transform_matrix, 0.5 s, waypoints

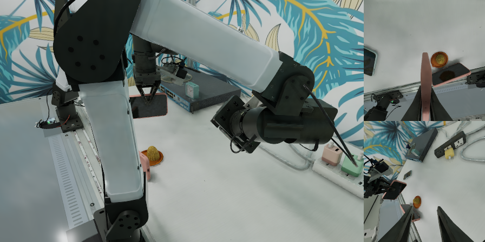R 275 -269 173, 31 82 -49, 49 -58 -66, 46. L 194 -25 164, 1 1 -100, -31 -95 -1, 12. Camera -59 -598 432, 48 74 -48, 84 -54 0
right matrix: 0.817 0.487 0.310 0.275 0.032 -0.575 0.817 -0.269 0.576 -0.657 -0.485 0.173; gripper: 0.046
left matrix: 0.951 -0.308 0.009 0.194 -0.308 -0.951 0.010 -0.025 0.006 -0.012 -1.000 0.164; gripper: 0.012

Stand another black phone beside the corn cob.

right matrix: 0.817 0.487 0.308 0.274 0.032 -0.572 0.819 -0.268 0.576 -0.660 -0.483 0.173; gripper: 0.045
left matrix: 0.953 -0.302 0.011 0.191 -0.302 -0.953 0.006 -0.029 0.009 -0.009 -1.000 0.099; gripper: 0.000
